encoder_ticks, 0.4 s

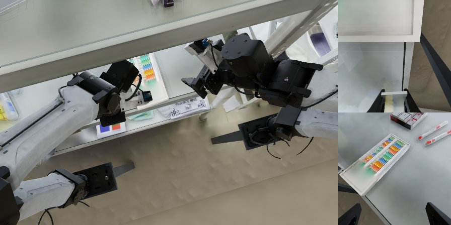R joints 44 56 29 -14 2 2, 220 -103 123, 56 51 -65, 67 -74 -1, 94. L joints -46 90 50 -51 -11 44, 192 157 32, 13 14 -98, -99 2 -13, 27. Camera 23 27 685, 17 -5 -98, -28 -96 0
2549,2690,2379,1892,2065,2065,94,1526,3073,2619,1468,1923,2551,27

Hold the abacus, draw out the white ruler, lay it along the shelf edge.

2551,2691,2385,1889,2069,2066,95,1549,3108,2615,1518,1907,2554,0
